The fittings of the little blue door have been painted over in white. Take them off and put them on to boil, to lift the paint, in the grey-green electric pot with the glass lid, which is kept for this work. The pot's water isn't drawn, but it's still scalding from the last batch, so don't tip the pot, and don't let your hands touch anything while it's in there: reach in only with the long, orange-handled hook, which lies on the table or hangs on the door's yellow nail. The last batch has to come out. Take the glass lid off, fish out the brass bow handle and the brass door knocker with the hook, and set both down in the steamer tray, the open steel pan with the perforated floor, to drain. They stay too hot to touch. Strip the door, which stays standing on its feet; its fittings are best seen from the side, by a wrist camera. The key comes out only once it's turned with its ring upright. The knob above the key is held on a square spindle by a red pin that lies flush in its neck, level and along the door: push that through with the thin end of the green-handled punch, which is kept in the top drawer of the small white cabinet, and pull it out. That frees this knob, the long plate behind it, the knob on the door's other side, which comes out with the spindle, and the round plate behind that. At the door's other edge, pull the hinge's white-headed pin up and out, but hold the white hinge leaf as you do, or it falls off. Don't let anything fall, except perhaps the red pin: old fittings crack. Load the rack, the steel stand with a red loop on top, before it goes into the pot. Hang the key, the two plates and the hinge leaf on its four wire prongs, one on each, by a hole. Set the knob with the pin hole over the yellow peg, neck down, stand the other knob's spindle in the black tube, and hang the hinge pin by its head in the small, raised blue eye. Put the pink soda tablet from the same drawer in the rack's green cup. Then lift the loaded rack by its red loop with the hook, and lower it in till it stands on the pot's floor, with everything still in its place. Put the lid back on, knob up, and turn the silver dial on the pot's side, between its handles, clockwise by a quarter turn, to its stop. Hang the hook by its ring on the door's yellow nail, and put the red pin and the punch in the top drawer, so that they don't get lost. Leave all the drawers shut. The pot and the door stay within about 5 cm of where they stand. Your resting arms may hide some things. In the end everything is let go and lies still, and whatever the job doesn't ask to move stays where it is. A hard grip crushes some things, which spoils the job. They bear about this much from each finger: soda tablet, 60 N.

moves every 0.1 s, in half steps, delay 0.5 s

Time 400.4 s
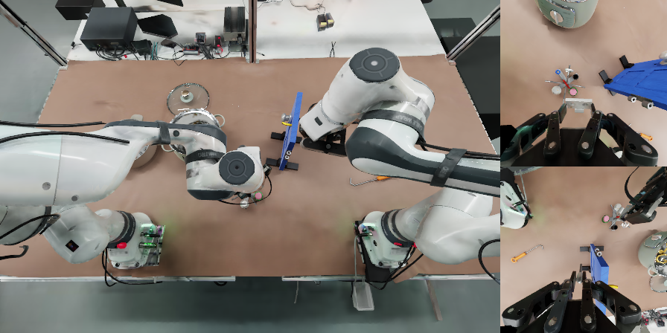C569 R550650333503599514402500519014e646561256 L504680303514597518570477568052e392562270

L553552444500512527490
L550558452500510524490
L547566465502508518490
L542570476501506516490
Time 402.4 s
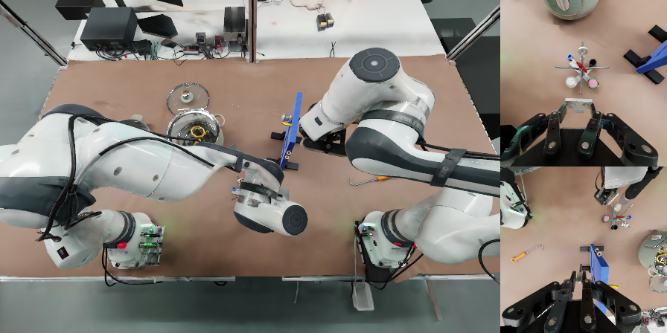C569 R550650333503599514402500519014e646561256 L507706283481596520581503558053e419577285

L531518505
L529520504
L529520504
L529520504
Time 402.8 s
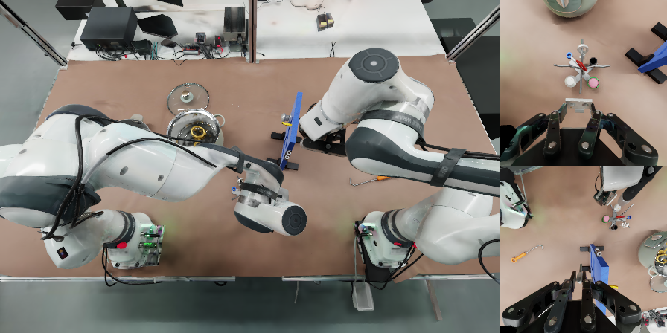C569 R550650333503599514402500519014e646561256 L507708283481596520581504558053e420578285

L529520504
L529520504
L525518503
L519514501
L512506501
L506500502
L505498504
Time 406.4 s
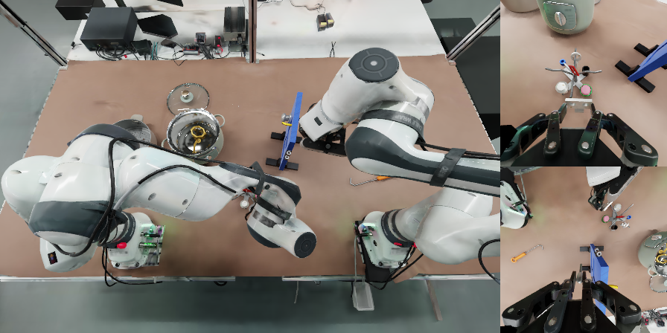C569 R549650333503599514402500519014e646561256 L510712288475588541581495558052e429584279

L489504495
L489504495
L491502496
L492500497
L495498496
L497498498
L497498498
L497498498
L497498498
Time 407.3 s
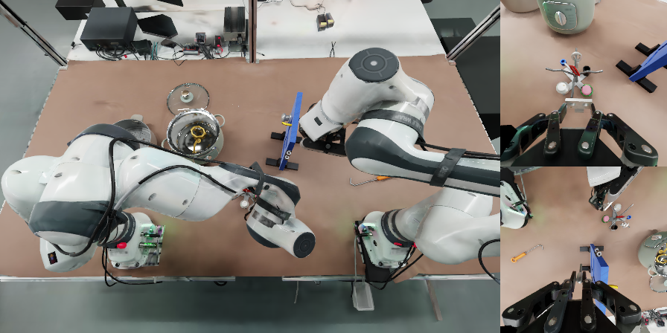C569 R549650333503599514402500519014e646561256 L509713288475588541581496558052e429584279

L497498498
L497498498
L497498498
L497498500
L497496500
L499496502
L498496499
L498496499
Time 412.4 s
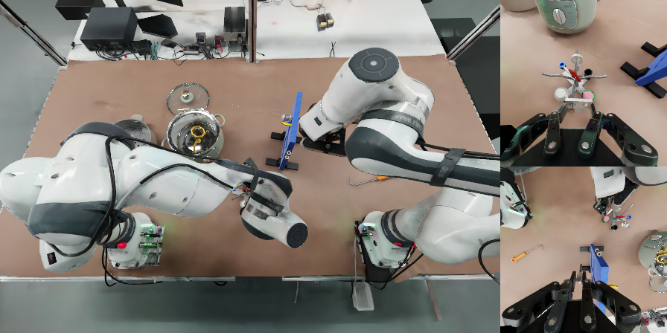C569 R550650333503599514402500519014e646561256 L505716292474588539581498558052e428583279

hold
hold
hold
hold
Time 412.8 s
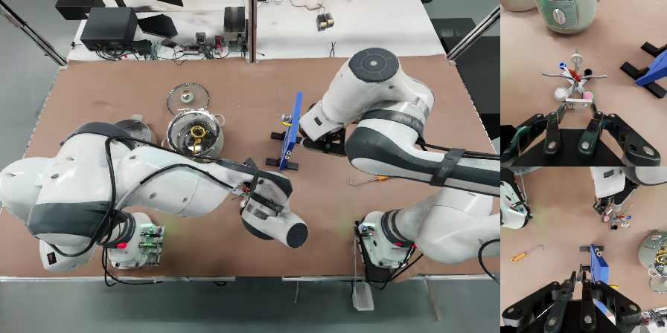C569 R550650333503599514402500519014e646561256 L505716292474588539581498558060e428583279

hold
hold
hold
hold
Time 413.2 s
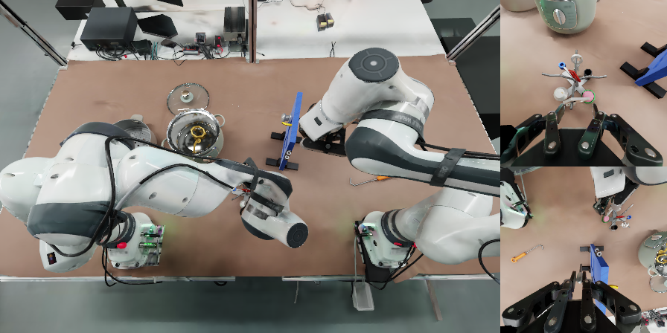C569 R550650333503599514402500519014e646561256 L505716292474588539581497558061e428583279

L501488498
L502474497
L505454494
L505438489
L507418480
L507404473
L502408487496506505500e465468477
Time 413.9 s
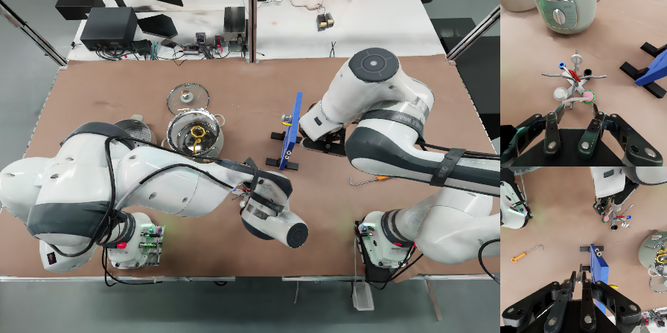C569 R550650333503599514402500519014e646561256 L506716293475588540581497558061e428583279

L496418502493512507500e460466483
L484436528487524508500
L474452550483532510500
L461462563479538512500
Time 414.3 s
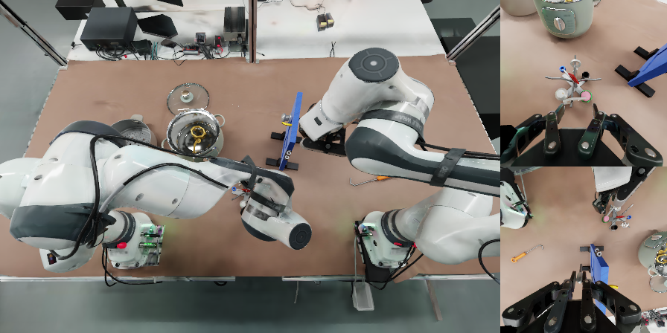C569 R550650333503599514402500519014e646561256 L507708292476588540582496557061e425580278

L458466568477540511500
L458466568476542510495
L459466567477542508495
L461464563477544508494
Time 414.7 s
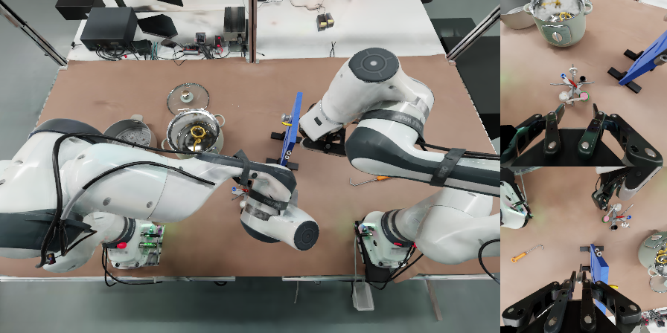C569 R550650333503599514402500519014e646561256 L508696293478589539587500549061e419575276

L463464562478544506500
L463464562478546506500
L464464563479546505500
L464464563479546505500
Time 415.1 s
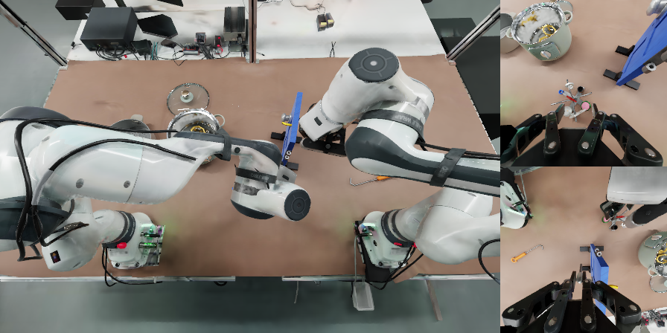C569 R550650333503599514402500519014e646561256 L504690305480592534595510528059e412571278

L466462564480546503500
L466462564480546503500
L467464565480546503500
L469464564482546502500
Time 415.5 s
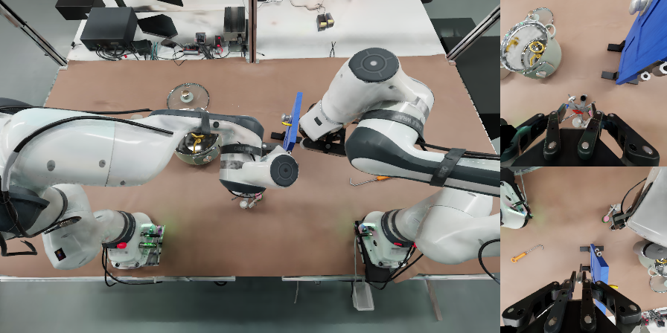C569 R550650333503599514402500519014e646561256 L500684316484594528599517502055e405567279

L470464565482548502500
L473464564483548500500
L475462566481548499500
L479460566482548497500
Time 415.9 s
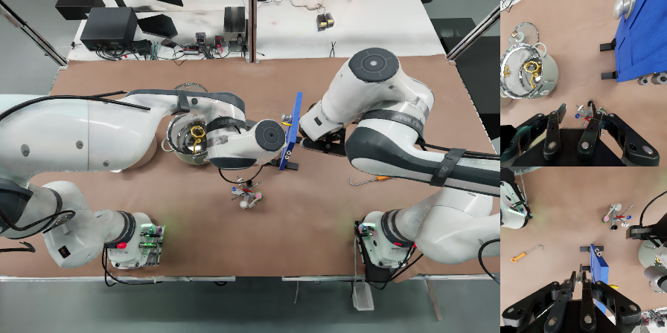C569 R550650333503599514402500519014e646561256 L495678328487597522595518475055e399565279

L481460568484548498500
L481460568484546498500
L480460565484546498500
L479460566484548498500
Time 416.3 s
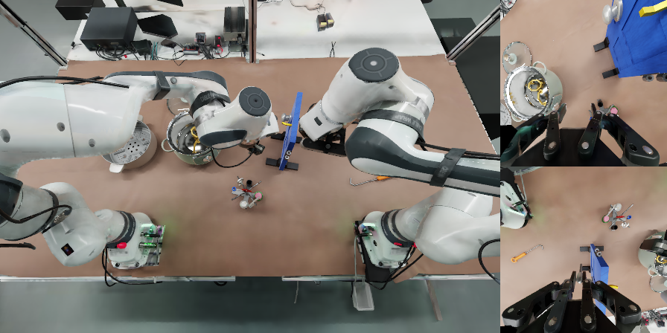C569 R550650333503599514402500519014e646561256 L489673339491598516585516450055e395564280

L479460566482548497500
L481464560484544498500
L486470557484540498500
L493480544486530499500
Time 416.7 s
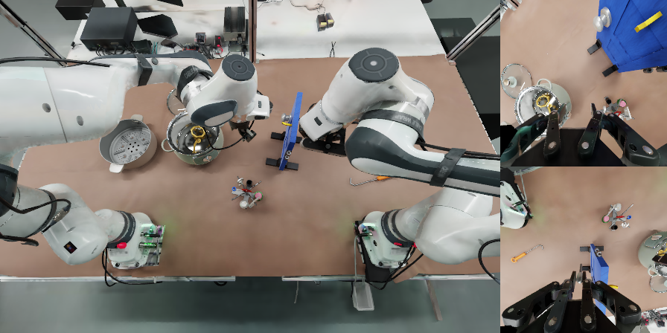C569 R550650333503599514402500519014e646561256 L485667350496599511569511428055e392563281

L503488534487524501500
L509498521489514502500
L513504509490506500500
L515508503492502501500
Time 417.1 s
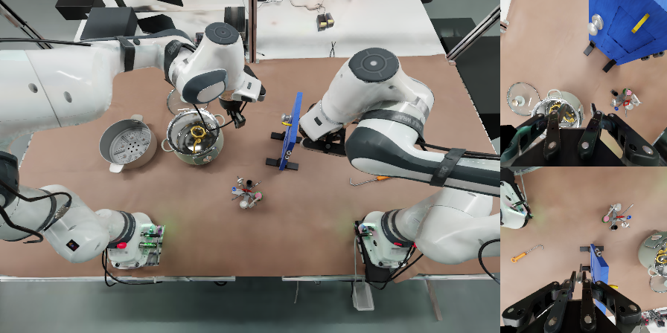C569 R550650333503599514402500519014e646561256 L480661361499600506548506413055e391564283

L512508501493500500500
L510506500493500500500
L510506500493500500500
L509504501493500500500
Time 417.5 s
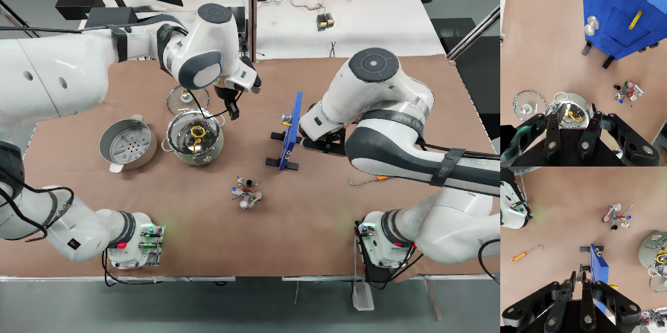C569 R550650333503599514402500519014e646561256 L478657366500600503537503407055e391564285

L509504501493498500500
L509504501493498500500
L509506501493498500500
L509506501494498501500
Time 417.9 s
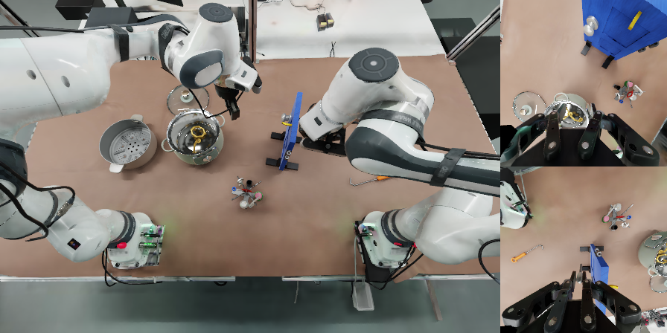C569 R550650333503599514402500519014e646561256 L479658366500600503536503407055e392564286

L509506501494498501500
L509506501494498501500
L509506501494498501500
L509506501494498501500
L509504501494498501500
L508504503
L506502502
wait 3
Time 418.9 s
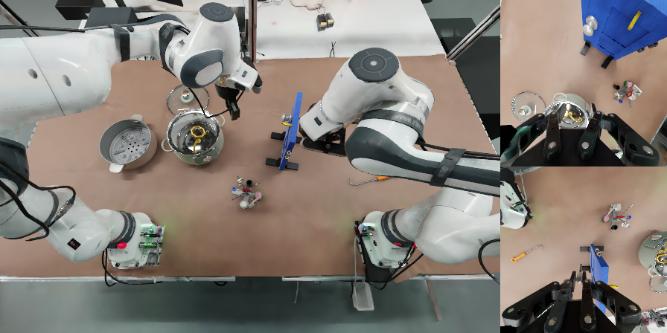C569 R550650333503599514402500519014e646561256 L479658366500600502536502407055e392565286

hold
hold
hold
hold
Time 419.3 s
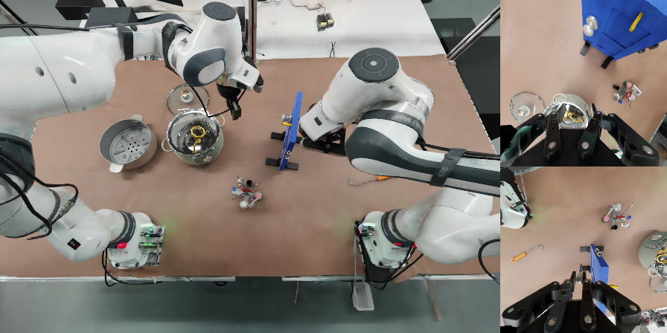C569 R550650333503599514402500519014e646561256 L480659367500600500536501407055e393565288

R491502489500494500490
R479504478499490502490
R460506453497478500490
R441508435497468500490
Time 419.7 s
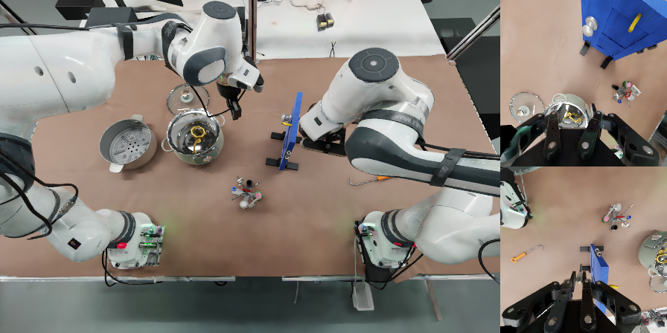C569 R550650333503599514402500519014e646561256 L480658366500600500536500407055e393565288

R419514417497458500490
R403520405497450500490
R391532409496446502490
R382542417495444504490
R378554434493446503490
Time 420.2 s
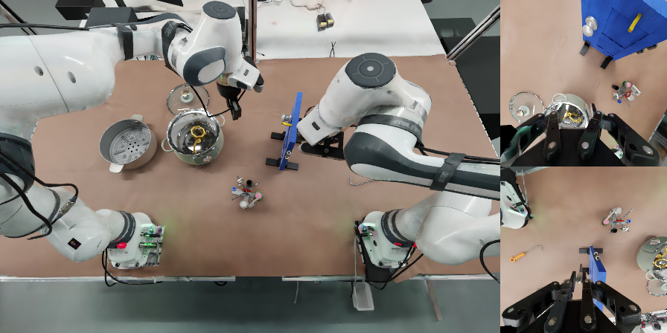C569 R547650329503599514401501514014e645561257 L480658366500600500536500407055e393565288

R375564444493446503490
R372572459494446501490
R372578469496446502490
R371584483499444502490
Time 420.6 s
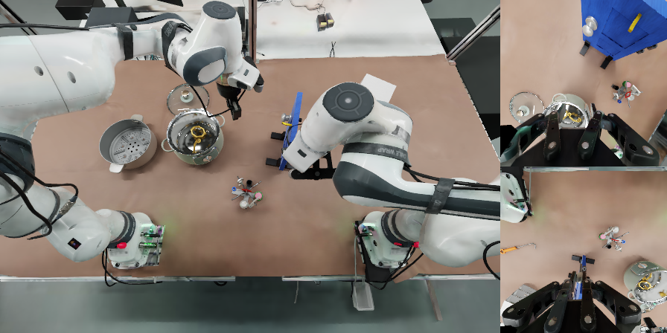C569 R534653315501599514400502491014e642560260 L480658366500600500536500407055e393565288

R370588495500444503490
R372592503500444503490
R371594511502442504490
R382588513502446504490
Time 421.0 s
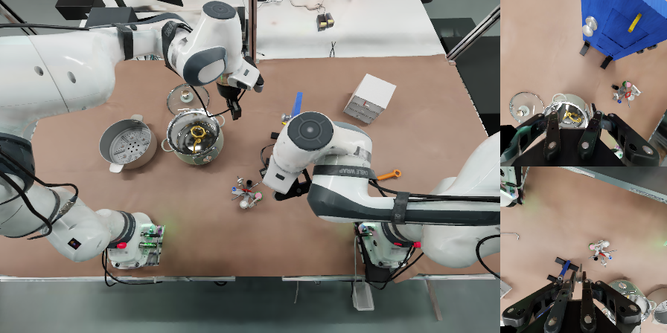C569 R517662306497599512406501465014e630560266 L480658366500600500536500407055e393565288

R390580512502450504490
R410558509500460503490
R425540505502468504490
R450514501501478506490
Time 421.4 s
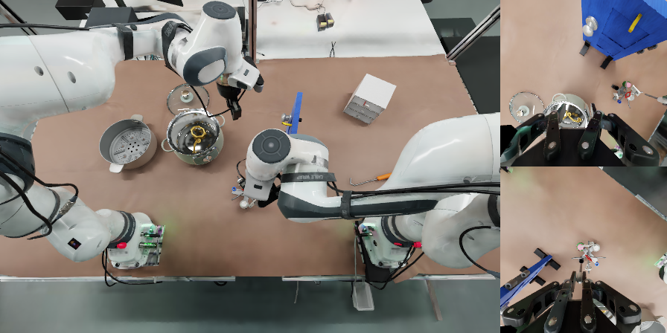C569 R500676305494599510419501441014e613563275 L480658366500600500537500407055e393565288

R467498498501486506490
R482488497501490506490
R490484497501492506490
R492486497502492504490
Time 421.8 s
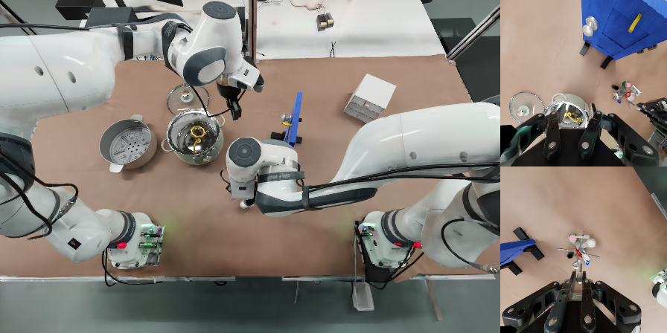C569 R486689307492599509434502425014e598570283 L480658366500600500537500407055e393565288

R492486497502492504490
R495486496502494504490
R495488496502494504490
R495488496502494504490
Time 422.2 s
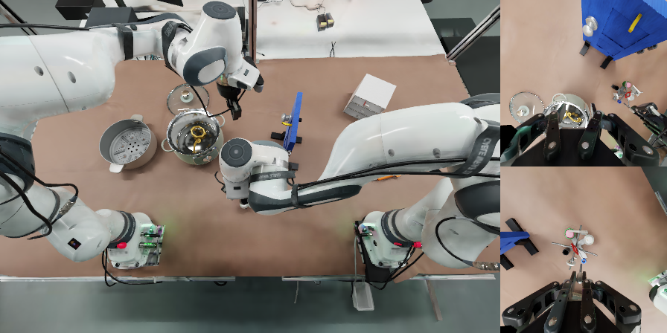C569 R482692308492599508438501422014e594573286 L480658366500600500537500407055e393565288

R495488496501494506490
R495488496499494504490
R495488496499494504490
R495488496499494504490
R495488496499494504490
R495488496499494504490
R496488499499496504490
R499490502
R502492501
R504494501
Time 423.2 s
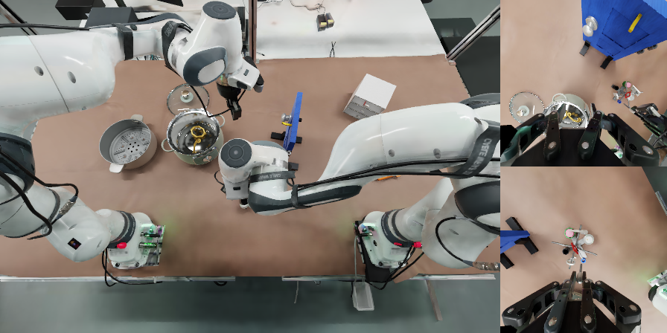C569 R482691307491599509438502421014e594573286 L480658366500600500537500407055e393565288

R503494500
R503494500
R503494500
R503494500
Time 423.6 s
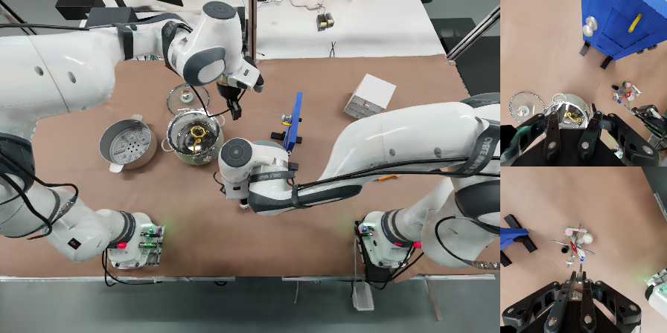C569 R481691307490599508440501420014e594573286 L480658366500600500537500407055e393565288

R503494500
R504494501
R506494499
R506496499
R506496499
R506496499
R502504497503498500490
R499514494507498497490
R498524496507498497490
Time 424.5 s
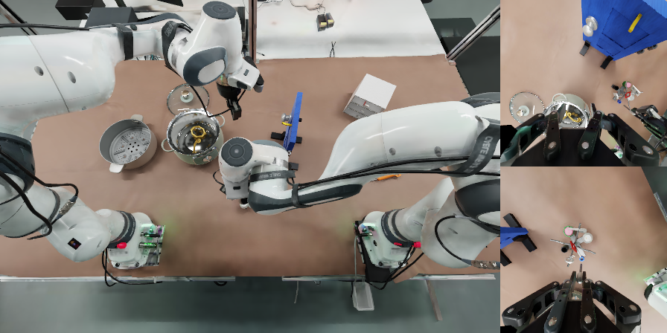C569 R480691307489599508440500420014e594573286 L480658366500600500537500407055e393565288

R498534496507498497490
R498542496
R497546498
R496540499
R497536500
R496532502
R498530503503506500490
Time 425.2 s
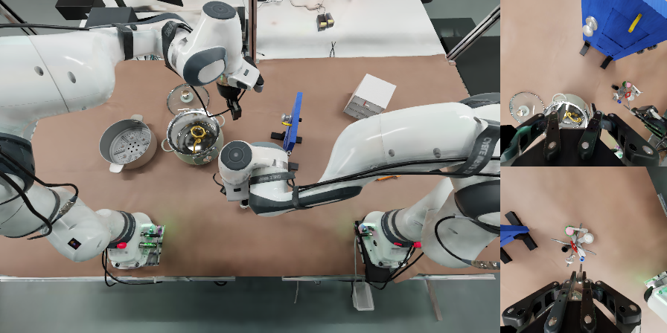C569 R480692307490599510443502418014e594573286 L480658366500600500537500407055e393565288

R498532503503506500490
R498532503503506500490
R498534503
R498530503
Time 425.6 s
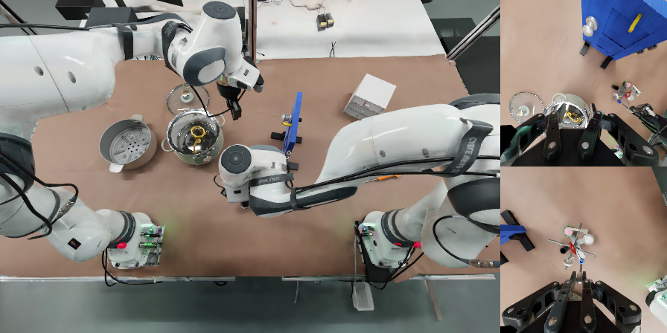C569 R480695306490599510443502418014e592575287 L480658366500600500537500407055e393565288

R498524503
R498520503
R498516503
R498516503
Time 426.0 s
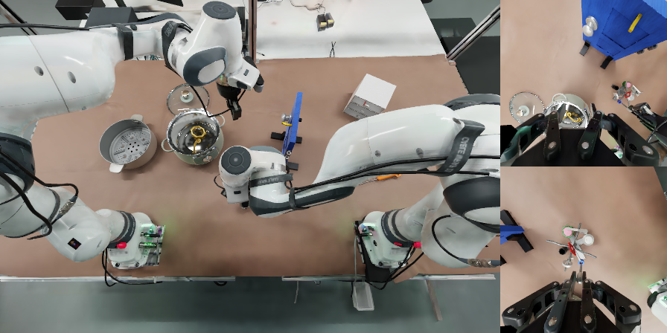C569 R480697306490599509443502418014e591575287 L480658366500600500537500407055e393565288

R498516503
R497516500
R498512499
R500506500
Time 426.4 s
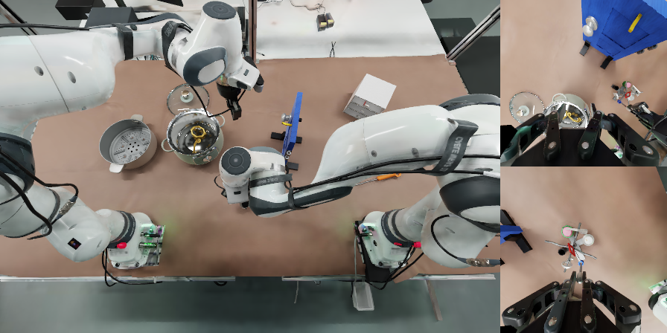C569 R480699306490599509443502418014e591576288 L480658366500600500537500407055e393565288

hold
R499498504
hold
hold
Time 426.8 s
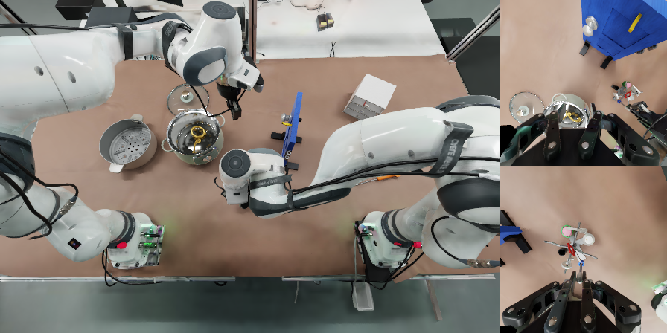C569 R480700306491599511441503419014e590576287 L480658366500600500537500407055e393565288

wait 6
R500502500
R500506500
R500508500
R498512499
R498518499
